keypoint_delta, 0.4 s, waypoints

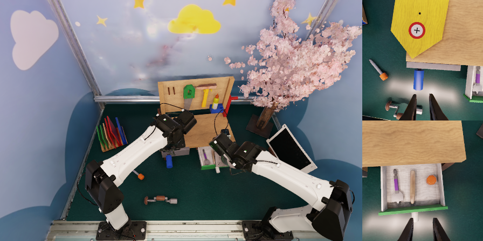R 196 713 381, 3 85 52, 100 -6 4, 27. L -38 671 411, -8 93 37, 98 1 19, 18. Camera 897, 1 77 63, 100 -1 0

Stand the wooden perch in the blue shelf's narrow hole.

R479523594493525437484531437 L499499501497499504488497500
